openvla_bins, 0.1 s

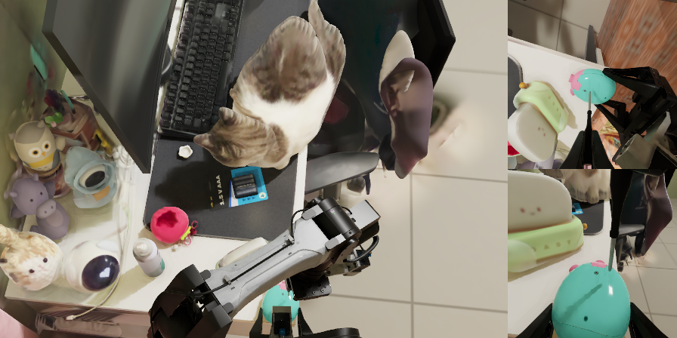R 50 278 1204, 1 -71 70, 100 1 -1, 69. L 70 203 1120, -19 47 86, 21 88 -43, 9. Camera 1219, 0 -44 -90

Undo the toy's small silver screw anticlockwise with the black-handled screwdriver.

128 128 128 128 128 128 170 128 128 128 128 129 128 8
